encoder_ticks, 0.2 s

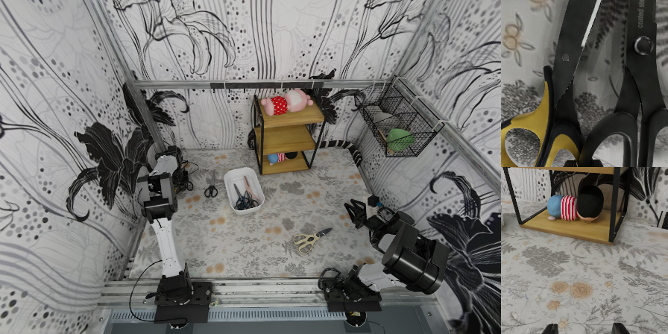R joints -42 82 15 40 -69 -25, 293 -362 133, 87 47 -16, 48 -88 -2, 36. L joints 11 132 105 -55 -7 -4, 461 416 42, 12 16 -98, 26 -96 -12, 7. Camera -128 62 893, 64 -1 -77, -1 -100 -1
1568,2984,2220,2498,1265,1766,36,2170,3549,3238,1425,1973,2008,7

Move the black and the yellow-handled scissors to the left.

1568,2984,2220,2498,1265,1766,36,2170,3561,3228,1436,1980,2015,0
